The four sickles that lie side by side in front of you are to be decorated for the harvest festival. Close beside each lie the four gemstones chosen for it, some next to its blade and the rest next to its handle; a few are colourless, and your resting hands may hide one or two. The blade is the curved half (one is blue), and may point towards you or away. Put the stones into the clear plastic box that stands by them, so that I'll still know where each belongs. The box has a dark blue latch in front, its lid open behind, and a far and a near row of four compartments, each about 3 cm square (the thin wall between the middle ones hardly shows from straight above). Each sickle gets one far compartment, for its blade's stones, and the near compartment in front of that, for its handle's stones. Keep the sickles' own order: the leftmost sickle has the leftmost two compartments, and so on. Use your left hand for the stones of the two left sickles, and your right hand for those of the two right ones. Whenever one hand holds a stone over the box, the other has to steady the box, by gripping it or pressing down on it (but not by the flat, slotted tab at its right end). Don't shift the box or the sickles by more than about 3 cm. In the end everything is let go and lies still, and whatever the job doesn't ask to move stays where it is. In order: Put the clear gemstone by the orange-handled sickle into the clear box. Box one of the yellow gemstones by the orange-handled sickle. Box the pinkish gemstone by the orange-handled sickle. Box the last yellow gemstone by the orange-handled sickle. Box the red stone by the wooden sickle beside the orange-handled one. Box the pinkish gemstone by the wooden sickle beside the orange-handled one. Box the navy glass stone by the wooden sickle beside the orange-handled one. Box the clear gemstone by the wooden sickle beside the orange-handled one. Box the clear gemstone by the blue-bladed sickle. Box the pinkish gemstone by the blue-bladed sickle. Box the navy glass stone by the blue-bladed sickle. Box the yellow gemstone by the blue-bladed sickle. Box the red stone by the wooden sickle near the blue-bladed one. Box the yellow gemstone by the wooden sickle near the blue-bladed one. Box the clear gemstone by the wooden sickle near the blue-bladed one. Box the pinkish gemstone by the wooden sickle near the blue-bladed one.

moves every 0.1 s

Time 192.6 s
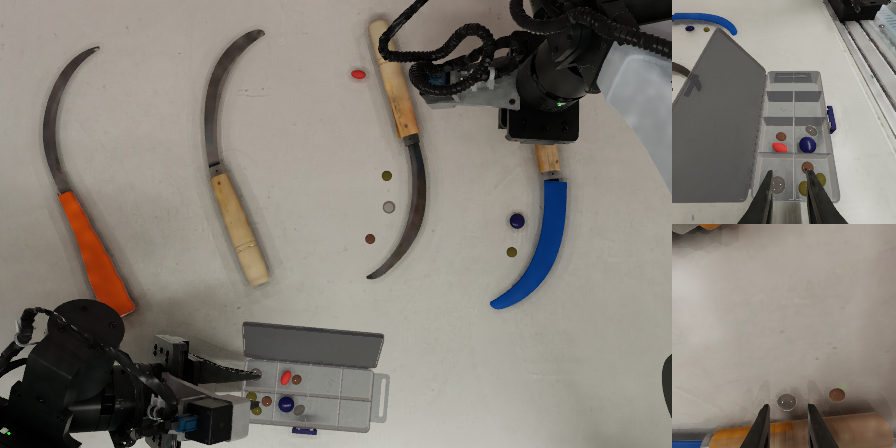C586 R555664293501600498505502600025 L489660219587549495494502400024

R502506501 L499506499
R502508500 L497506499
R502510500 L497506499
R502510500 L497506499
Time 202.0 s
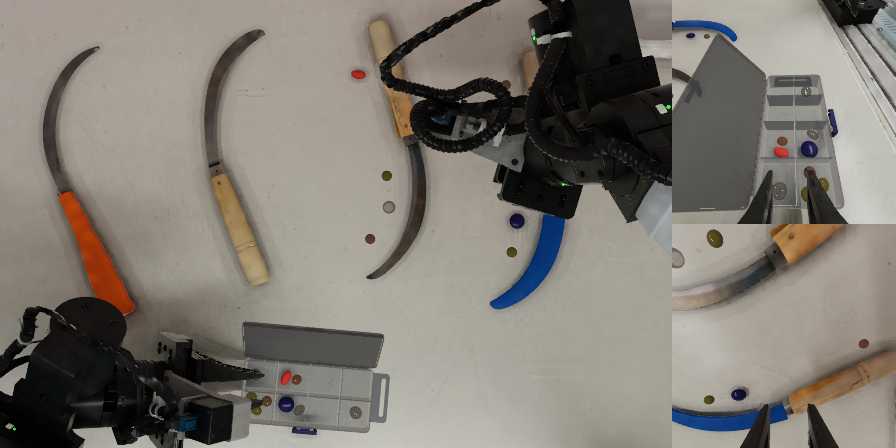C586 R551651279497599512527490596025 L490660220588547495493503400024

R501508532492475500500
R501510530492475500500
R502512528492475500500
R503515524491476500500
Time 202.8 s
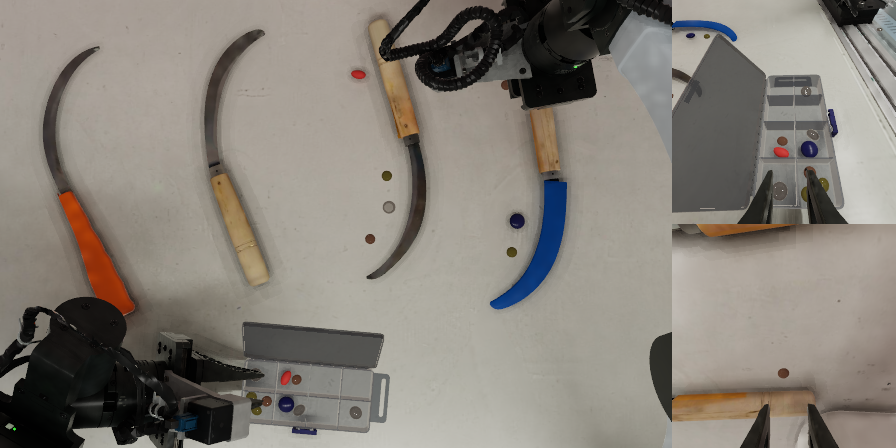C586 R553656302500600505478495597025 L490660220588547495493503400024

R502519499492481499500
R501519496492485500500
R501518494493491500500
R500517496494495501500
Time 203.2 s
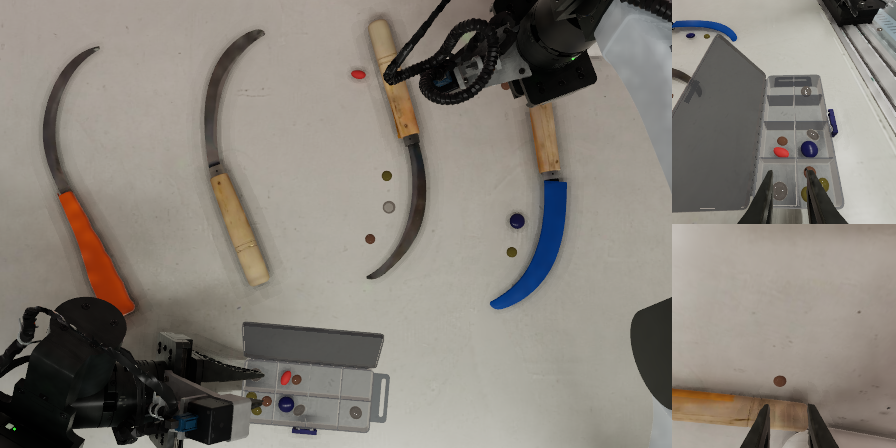C586 R553660302502600502464499593025 L490660220588547495493503400024

R500514496495498502500
R499512496496499502500
R499510496496500502500
R499510496496500502500
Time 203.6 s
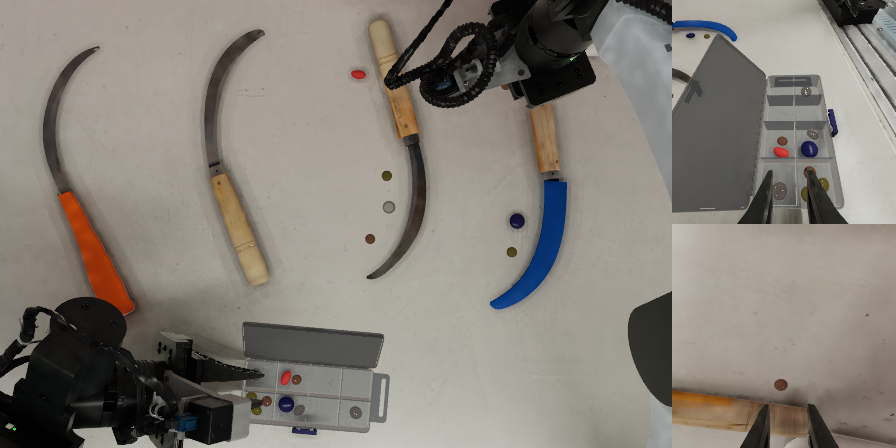C586 R554661302503600501463500593025 L490660220588547495493503400024

R499510496496500503500
R499510496496500503500
R498512496496500503500
R497513496497500503500
R496511497
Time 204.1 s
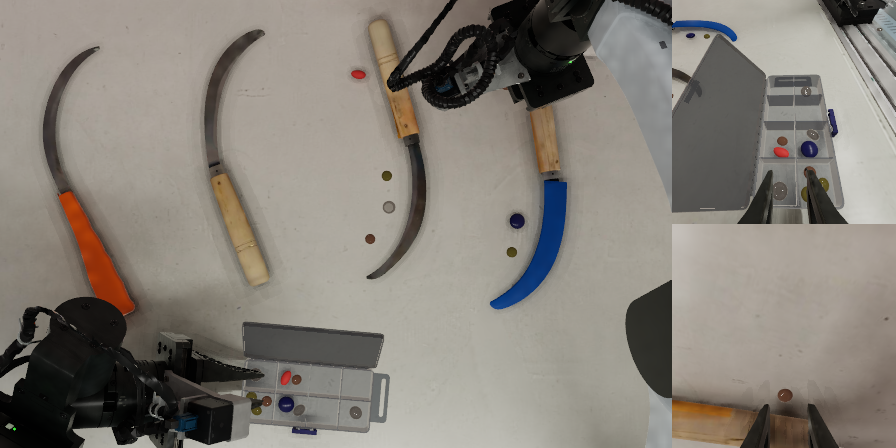C586 R554664302502600499463502593025 L490660220588547495493503400024

R496509498
R496507498
R497505498
R497504497
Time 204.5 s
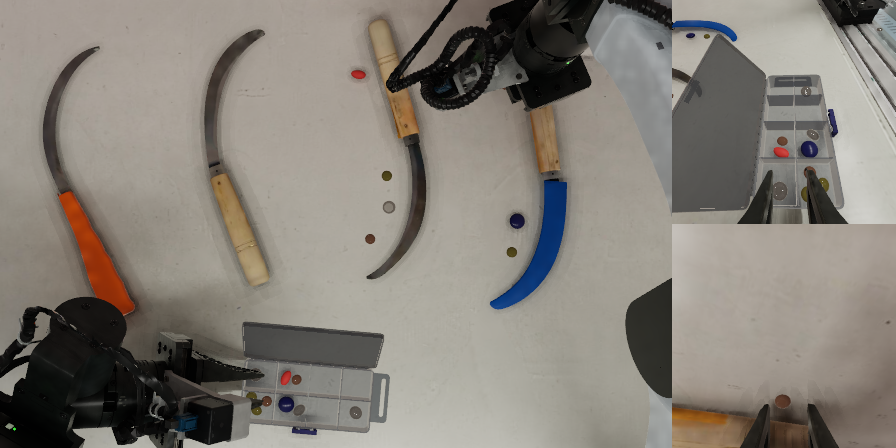C586 R554665302502600500463501593025 L490660220588547495493503400024

R497504497
R497504496
R497504496
R498504497
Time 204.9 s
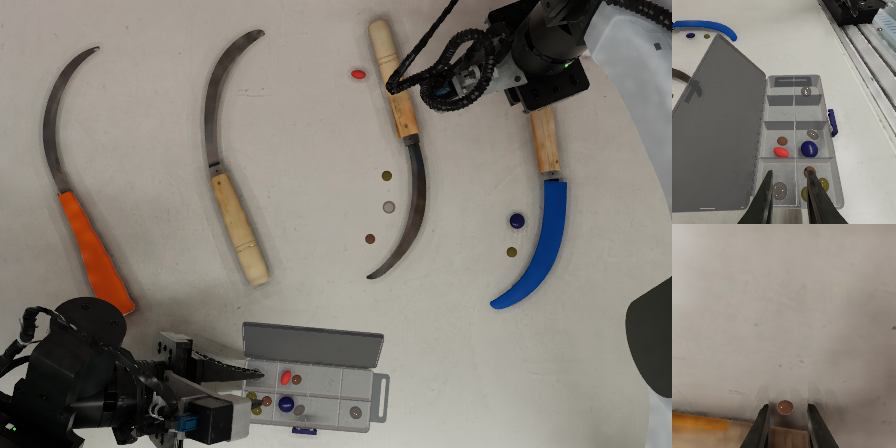C586 R554666301501600499463502593025 L490660220588547495493503400024

R498501499
hold
hold
hold
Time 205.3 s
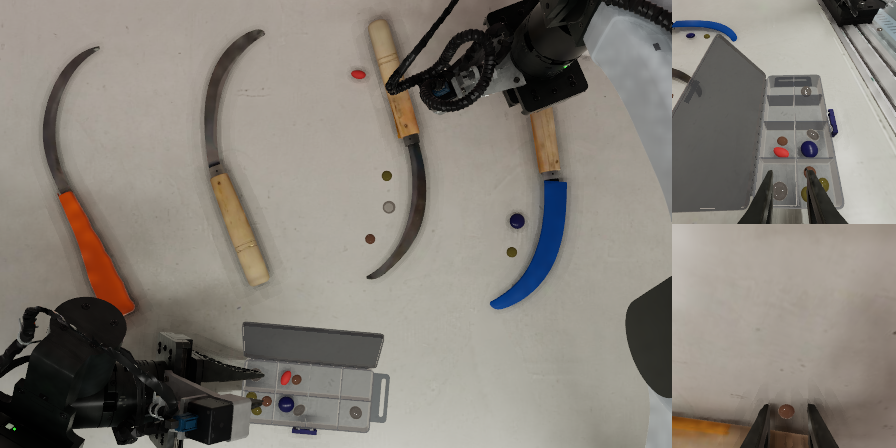C586 R553666301500600498463502593025 L490660220588547495493503400024

hold
R500500500500500499482
R500500500500500499482
R500500500500500499492
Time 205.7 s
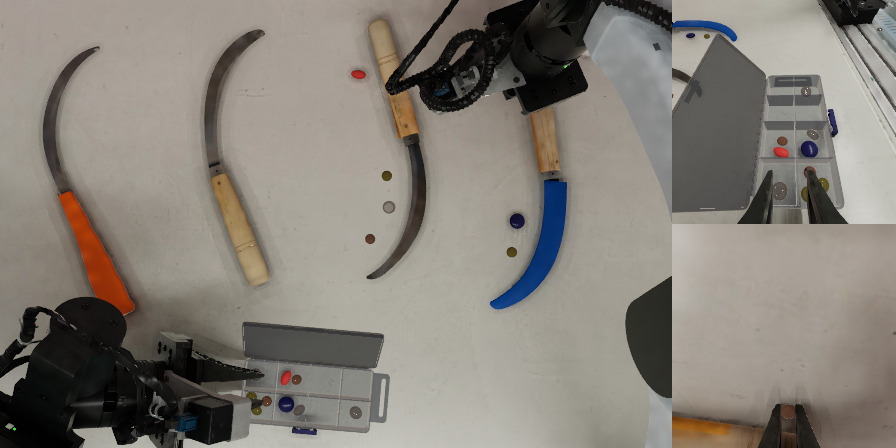C586 R553666301500600498463502593009 L490660220588547495493503400024

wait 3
R500494499500502500500
R500488498500504500500
R498479489501510501500
R495470480502515502500
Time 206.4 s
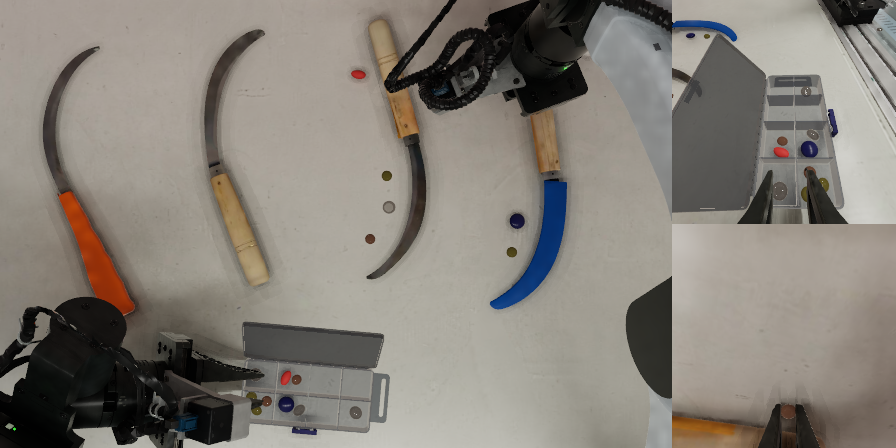C586 R553666300500600497465503594009 L490660220588547495493503400024

R492465469503519503500
R489460467506521504500
R483462469509521506500
R480468469509521506500
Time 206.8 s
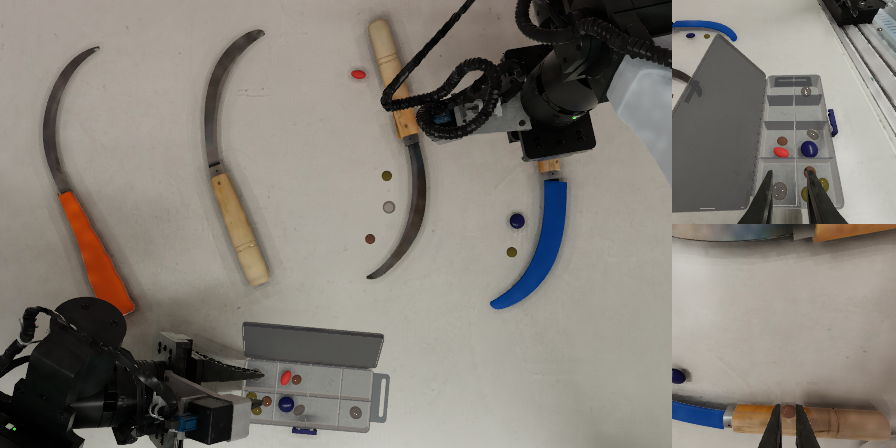C586 R553659286500600495485505599009 L490660220588547495493503400024

R480476468509522507500
R481481468508522506500
R481483467508523507500
R481482468509523507500
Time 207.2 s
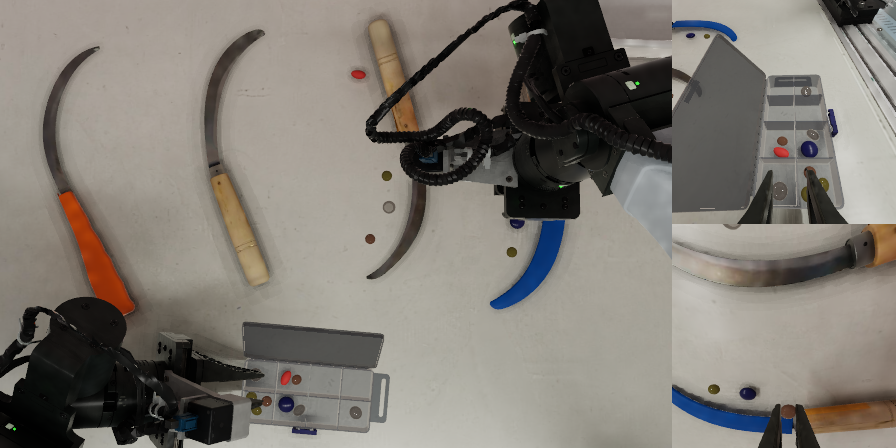C586 R550656272498600498504502600009 L490660220588547495493503400024

R480483468509523507500
R480483468509523507500
R479485468509523507500
R479487467508524507500
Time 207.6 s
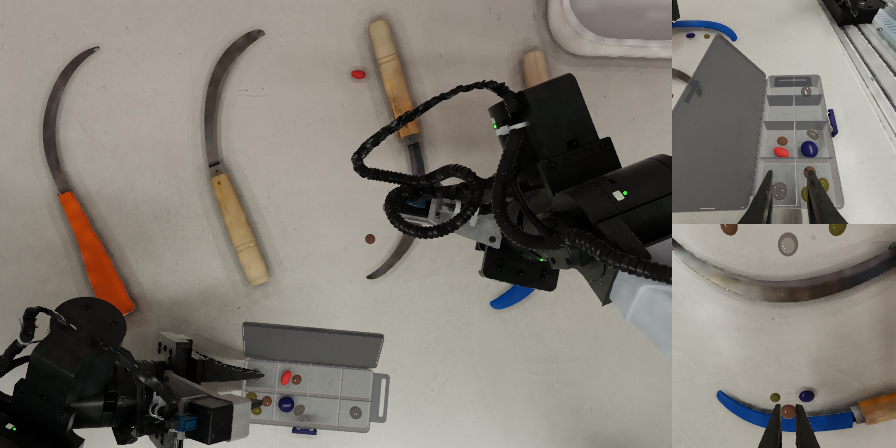C586 R545654259496600503523499597009 L490660220588547495493503400024

R478488467508524507500
R478488468508524507500
R479489469508525507500
R479489470508525506500
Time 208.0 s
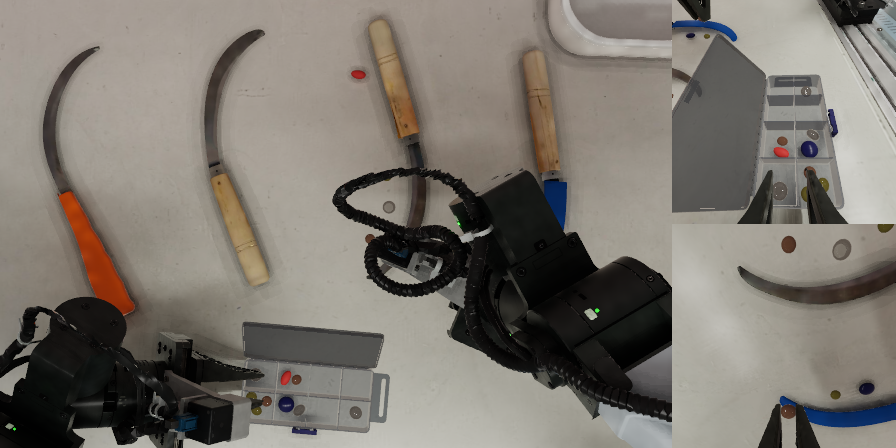C586 R539653246493600506541497591009 L490660220588547495493503400024

R478490471507526506500
R477491471507526506500
R476492471507526506500
R475493472507527506500
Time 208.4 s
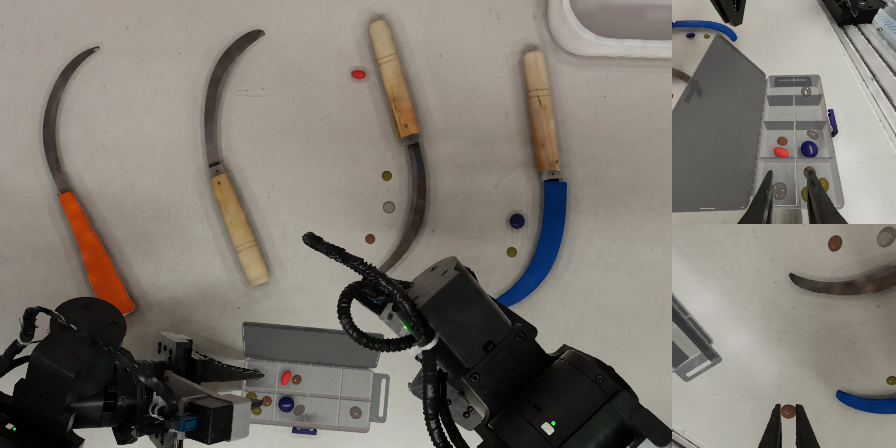C586 R532652234493599510558496582009 L490660220588547495493503400024

R473493474508527506500
R472494476508528506500
R473495478508528507500
R474497480508529507500
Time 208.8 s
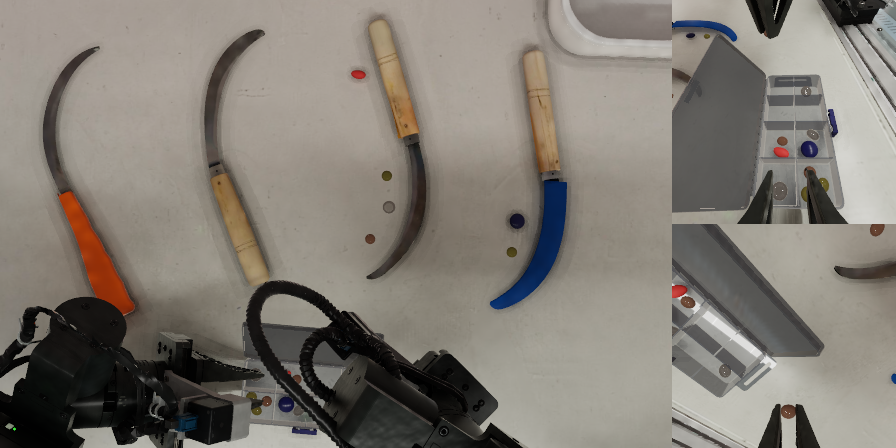C586 R523652223494599514572495569009 L490660220588547495493503400024

R476499484507529507500
R478502487507528507500
R480502493507528507500
R480500497508527508500
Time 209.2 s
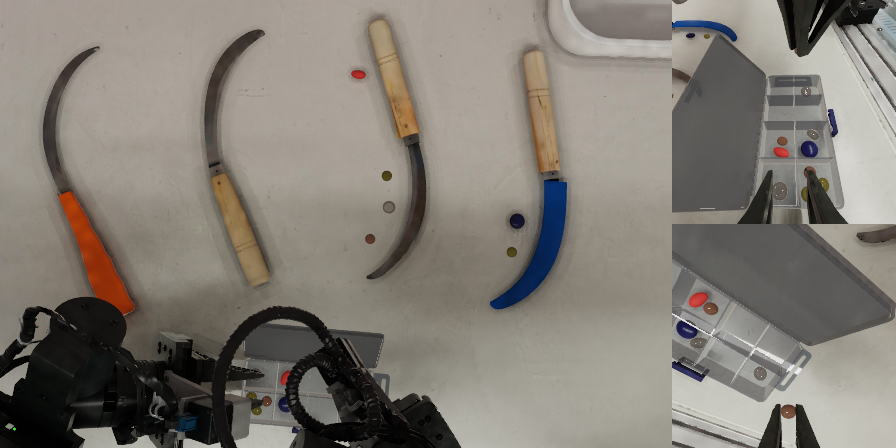C586 R519655216497598518586493551009 L490660220588547495493503400024

R481498501508527509500
R481497503508526509500
R482496505509525509500
R483496506509524509500
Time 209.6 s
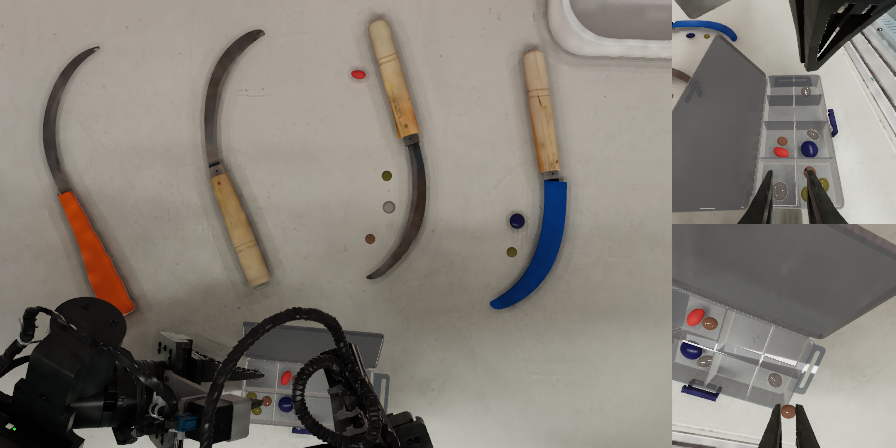C586 R516657214499598522595494530009 L490660220588547495493503400024

R485497507508518508500
R486497508507512507500
R488495508506507507500
R488493508506504506500
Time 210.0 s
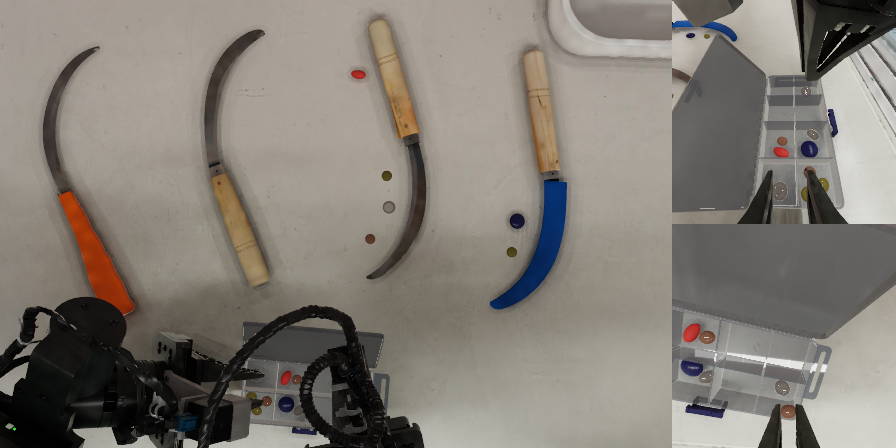C586 R515659214501597523598495520009 L490660220588547495493503400024

R489492507506503506500
R491492507506502505500
R491495506506502505500
R492498506506501504500
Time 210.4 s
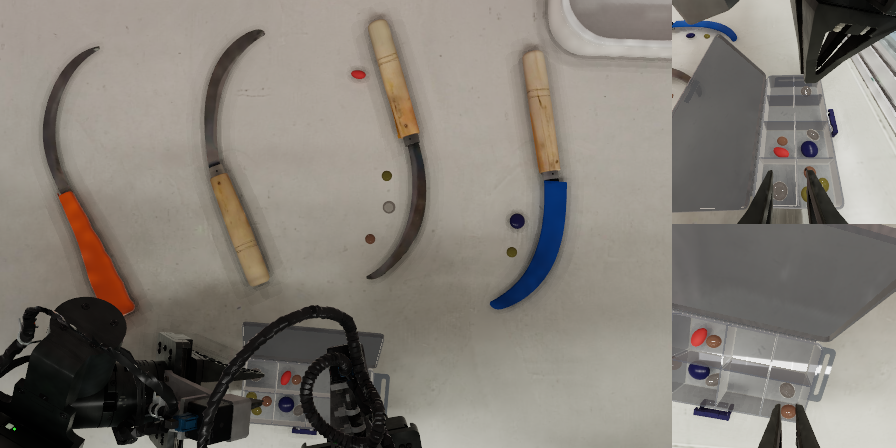C586 R513659214499597525598497518009 L490660220588547495493503400024

R493499505505501504500
R496499505504501502500
R498499504503501502500
R499499503503501501500
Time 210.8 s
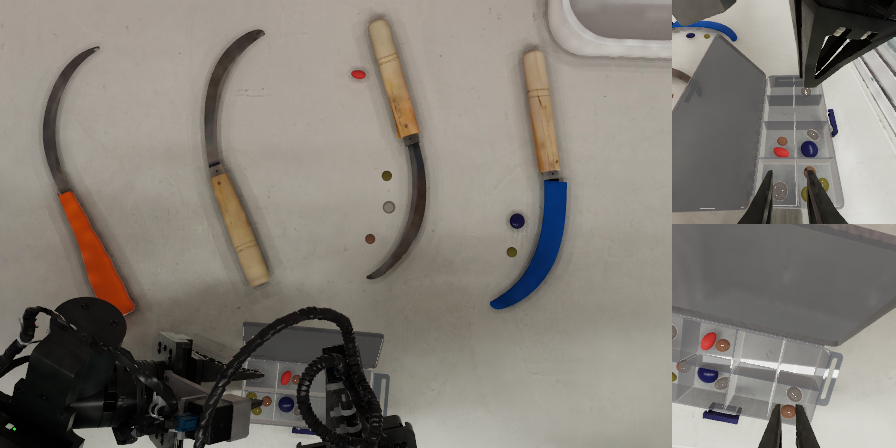C586 R512659215497597526598498518009 L490660220588547495493503400024

R499499503503501501500
R500499503503501501500
R500499502
hold
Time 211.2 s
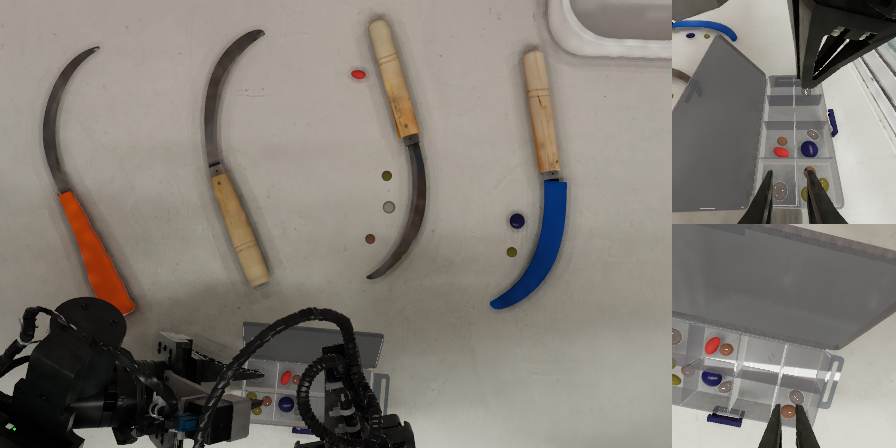C586 R512659215497596528598499517009 L490660220588547495493503400024

hold
hold
hold
hold
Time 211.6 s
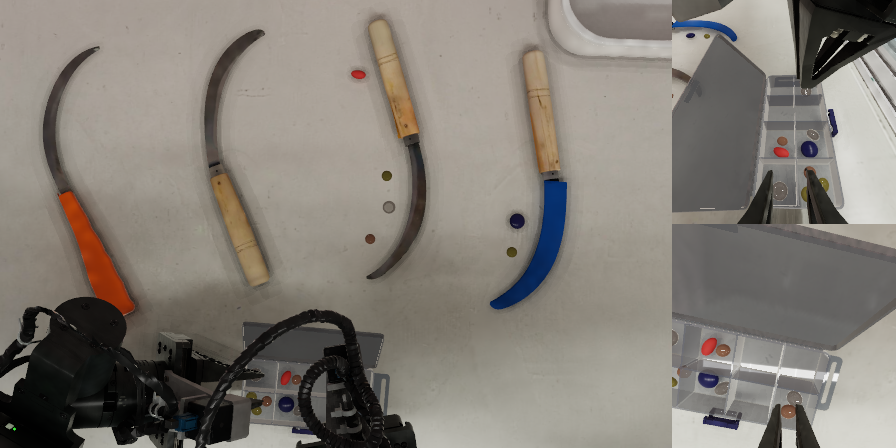C586 R512659215497596529599498517009 L490660220588547495493503400024

hold
hold
R499498500500500501522
R500497500500500501522
R500485500500500501513
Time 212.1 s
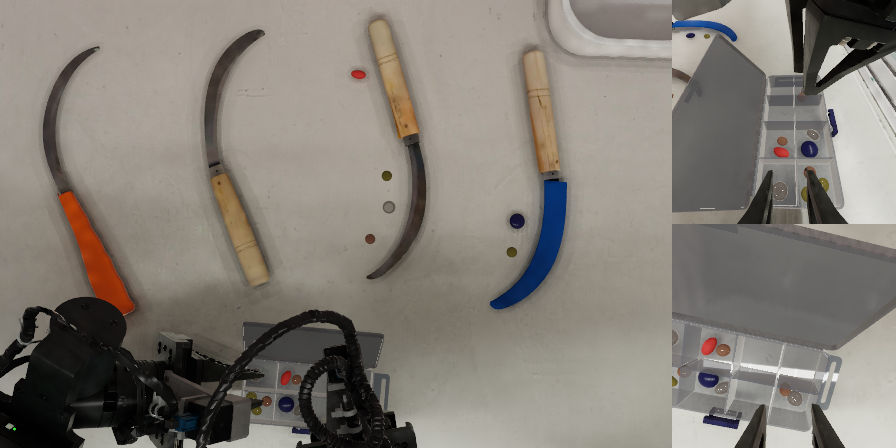C586 R512659215497596529599498517030 L490660220588547495493503400024

R500474500
R508474507499496499500
R516478514498493499500
R527488520496487496500
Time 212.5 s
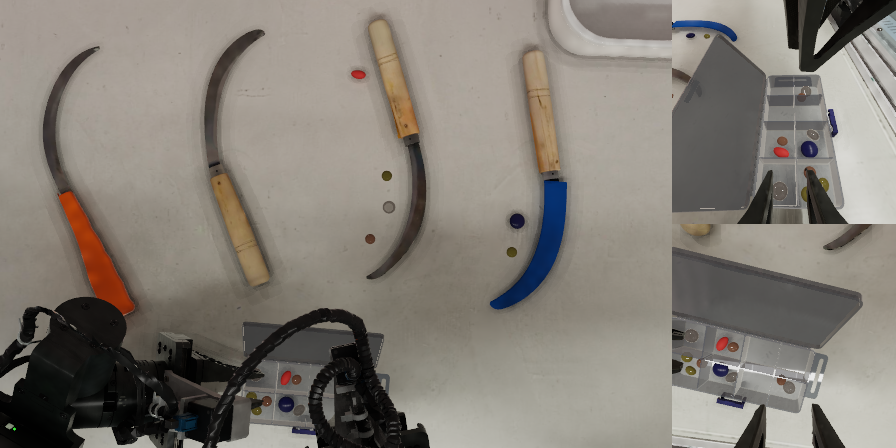C586 R514651218494595530598500519030 L490660220588547495493503400024

R535495524495483495500
R538502521493478493500
R536504520492475493500
R531503521492473495500
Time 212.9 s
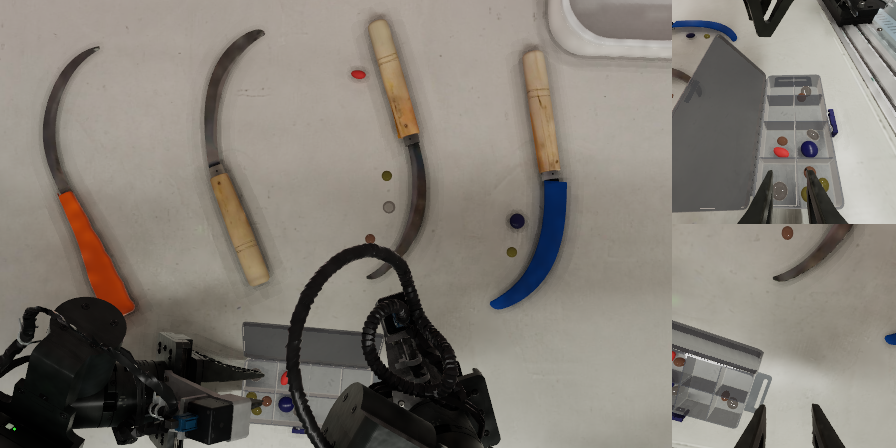C586 R526650226496596526595496530030 L490660220588547495493503400024

R528502521492472496500
R527502522492471496500
R525503523492471497500
R523502525492471497500
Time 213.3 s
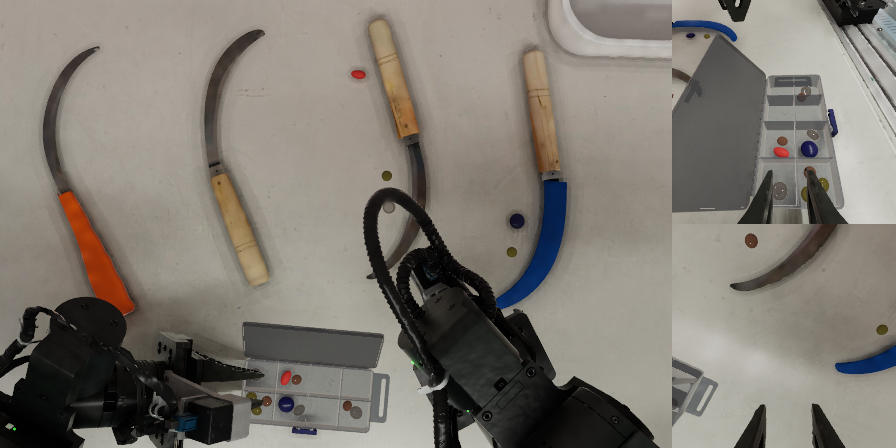C586 R538651236497598519586493550030 L490660220588547495493503400024

R520502528492471498500
R517501531492471499500
R516501533493471499500
R516502533493471500500
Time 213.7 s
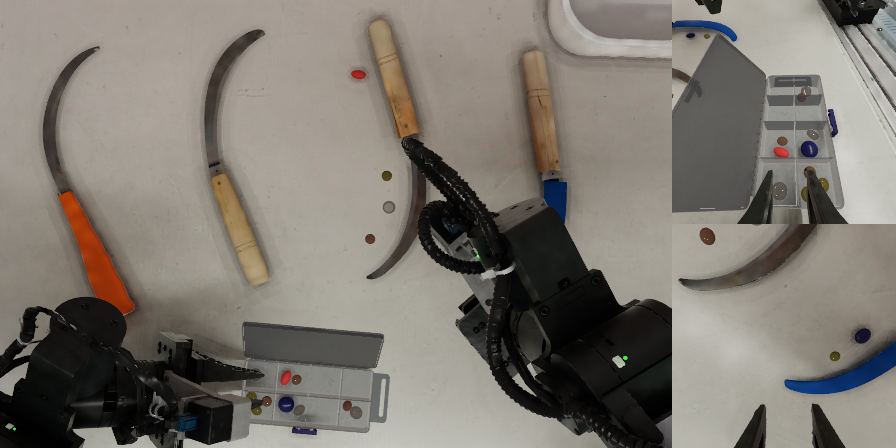C586 R547652247498599513573492567030 L490660220588547495493503400024

R516503533492471500500
R516506532492472500500
R515509530492473500500
R512512524492473500500
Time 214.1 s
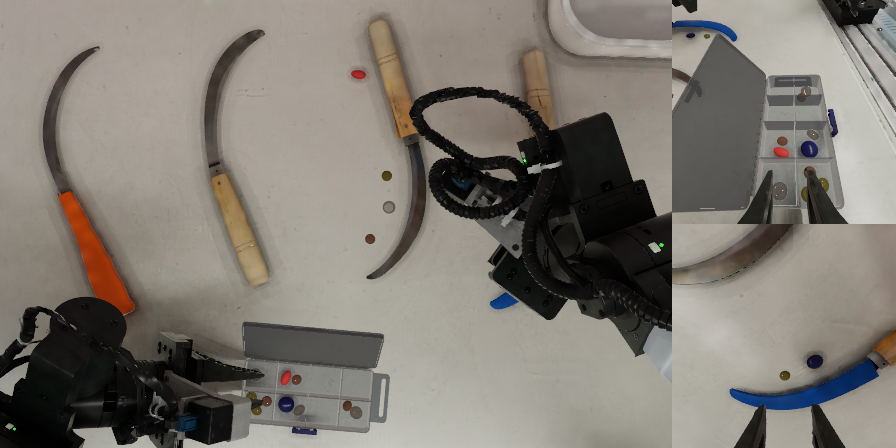C586 R553654259500600508556494582030 L490660220588547495493503400024

R509514519492474500500
R505515514492474500500
R504516510492475500500
R502516507493479501500
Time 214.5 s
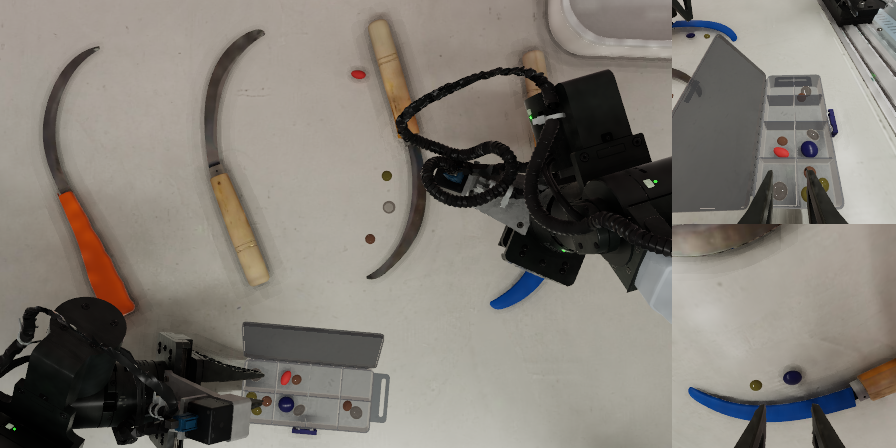C586 R556658263502600502536497593030 L490660220588547495493503400024

R502515504494484501500
R501513503495490502500
R500512504497494503500
R500509505498496503500
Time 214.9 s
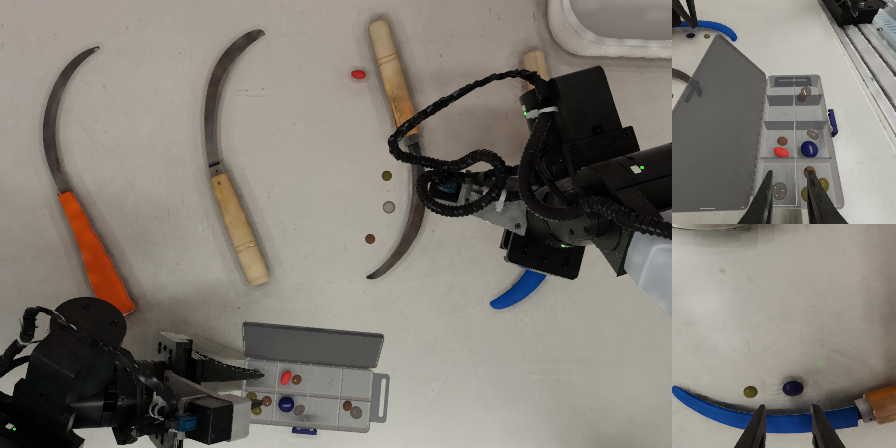C586 R556661263503600499527500596030 L490660220588547495493503400024

R499507504498498503500
R499507502497499503500
R499507501497499503500
R499506500497499503500
